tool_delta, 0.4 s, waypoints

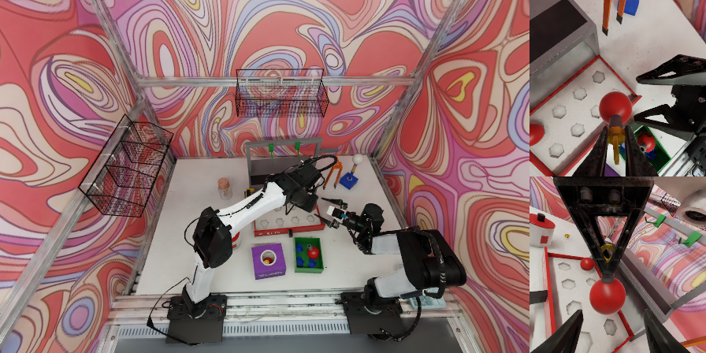R 218 735 455, -84 8 54, 42 -52 74, 64. L 160 699 454, 41 85 33, 77 -14 -62, 19. Camera 891, 0 77 64, 100 1 0

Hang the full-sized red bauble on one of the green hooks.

R500500500500500500501 L503501499500501500498
